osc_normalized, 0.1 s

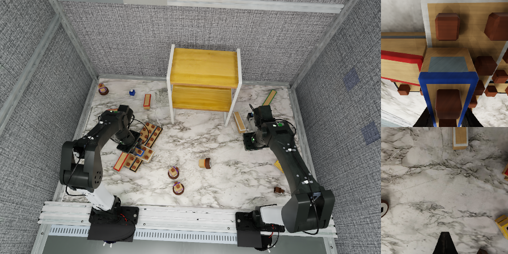R 289 -253 159, 24 4 -97, 18 -98 0, 0. L 272 245 62, -12 -23 -97, 92 -40 -2, 31. Camera -91 0 981, 48 0 -88, 4 -100 2

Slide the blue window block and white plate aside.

[0.000, 0.000, 0.000, 0.000, 0.000, 0.000, 1.00, 0.034, -0.040, 0.069, -0.060, -0.053, 0.005, 1.00]
